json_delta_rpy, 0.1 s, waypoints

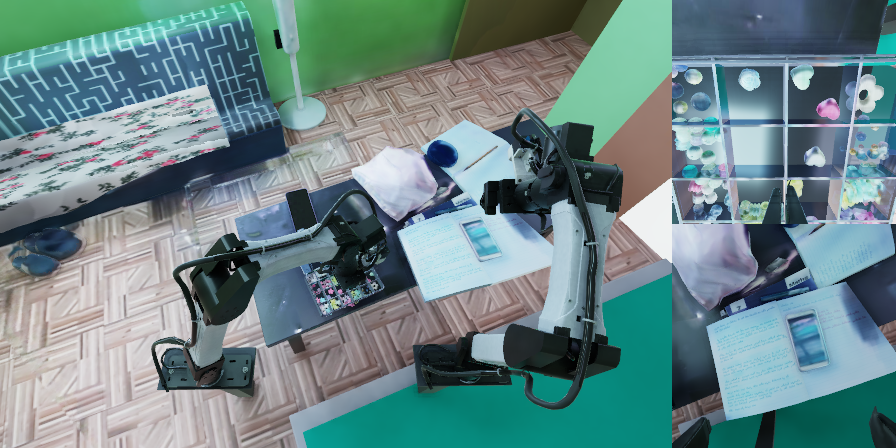R 278 -358 315, 48 -1 -88, 1 -100 2, 92. L 212 -29 62, 3 -10 -100, -91 -42 2, 2. Camera -140 1 926, 51 0 -86, -1 -100 0

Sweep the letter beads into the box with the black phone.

{"right": {"position": {"x": 3.8, "y": 16.8, "z": -10.5}, "rotation": {"roll": 0.0, "pitch": 0.0, "yaw": -0.2}}, "left": {"position": {"x": 12.2, "y": 32.5, "z": 16.0}, "rotation": {"roll": -2.4, "pitch": -2.0, "yaw": 9.0}, "grip": 0.00}}
